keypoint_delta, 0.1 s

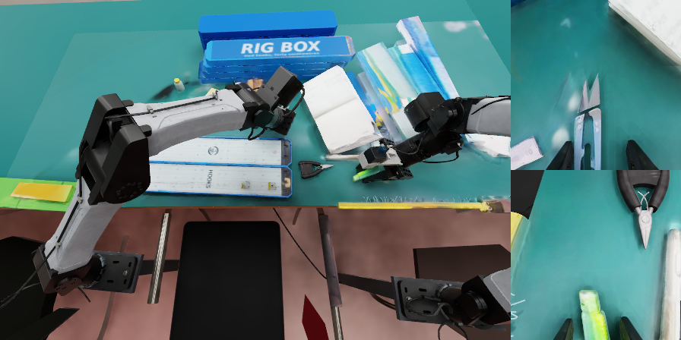R 272 541 211, -59 80 -14, -20 2 98, 39. L 58 540 390, 30 81 50, 86 -1 -50, 45. Camera 551, -3 92 38, 100 3 0

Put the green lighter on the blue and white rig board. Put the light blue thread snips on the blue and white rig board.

R502510501507506503507505503 L494514503494505496502505492
